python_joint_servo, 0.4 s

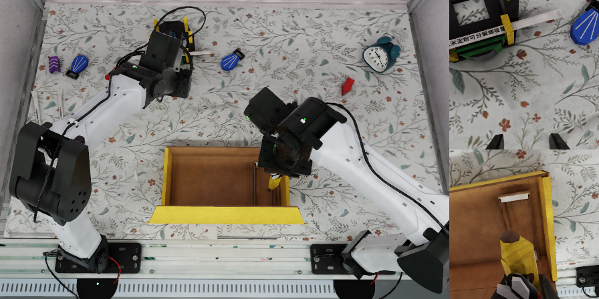R joints 44 90 80 -80 -2 55, 191 -111 154, 0 2 -100, -19 -98 -2, 24. L joints -23 110 78 -28 -1 -10, 437 124 89, 50 -18 -85, -23 -97 7, 36. Camera -6 11 867, 31 -1 -95, 1 -100 1
right.servo_j([0.768, 1.564, 1.399, -1.396, -0.027, 0.960])
right.gripper.move(0.024)
left.servo_j([-0.401, 1.912, 1.363, -0.482, -0.022, -0.180])
left.gripper.move(0.036)

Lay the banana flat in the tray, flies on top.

right.servo_j([0.858, 1.556, 1.269, -1.288, -0.021, 0.885])
right.gripper.move(0.020)
